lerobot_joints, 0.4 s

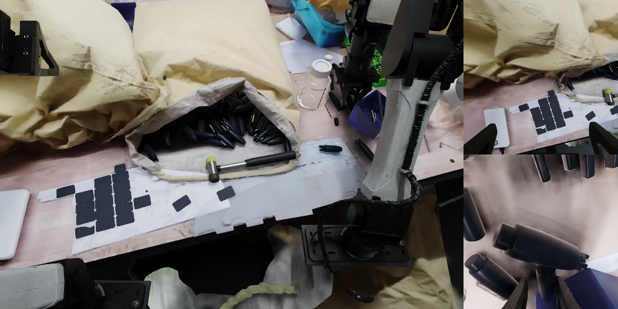R joints -8 132 105 -74 8 0, 366 -421 19, -22 -7 -97, -30 -94 14, 29. L joints 13 77 99 -83 5 10, 280 253 307, 48 -9 -87, -18 -98 0, 94. Camera -83 16 553, 53 -12 -84, -20 -98 1
{"right_j1.pos": -7.5, "right_j2.pos": 131.7, "right_j3.pos": 105.2, "right_j4.pos": -73.9, "right_j5.pos": 8.2, "right_j6.pos": -0.4, "right_grip.pos": 31, "left_j1.pos": 13.1, "left_j2.pos": 76.5, "left_j3.pos": 98.6, "left_j4.pos": -83.2, "left_j5.pos": 5.5, "left_j6.pos": 10.2, "left_grip.pos": 100}

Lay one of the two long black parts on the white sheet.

{"right_j1.pos": -7.9, "right_j2.pos": 132.0, "right_j3.pos": 105.9, "right_j4.pos": -71.9, "right_j5.pos": 8.0, "right_j6.pos": -0.8, "right_grip.pos": 30, "left_j1.pos": 13.1, "left_j2.pos": 76.5, "left_j3.pos": 98.6, "left_j4.pos": -83.2, "left_j5.pos": 5.5, "left_j6.pos": 10.2, "left_grip.pos": 100}
